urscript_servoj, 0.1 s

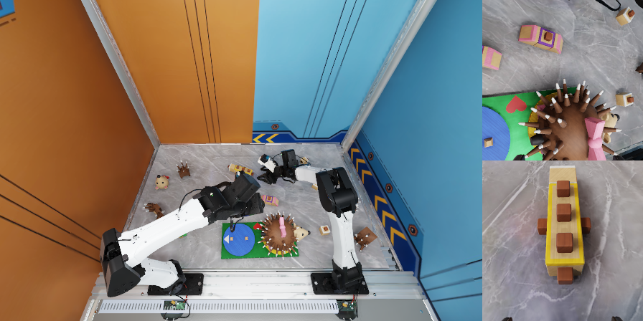R joints 16 131 86 -2 -41 -34, 493 -44 46, 31 77 -56, 92 -38 -1, 60. L joints -56 78 73 -47 -3 -58, 211 8 236, 40 -48 -78, -7 -87 50, 56. Camera -124 56 884, 65 0 -76, 0 -100 -1
servoj([0.2808, 2.2904, 1.5029, -0.0284, -0.7140, -0.6004]) # right
rq_move(95) # right
servoj([-0.9776, 1.3609, 1.2789, -0.8209, -0.0595, -1.0047]) # left
rq_move(106) # left

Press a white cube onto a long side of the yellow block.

servoj([0.2888, 2.3108, 1.5151, 0.0556, -0.7451, -0.5628]) # right
rq_move(107) # left
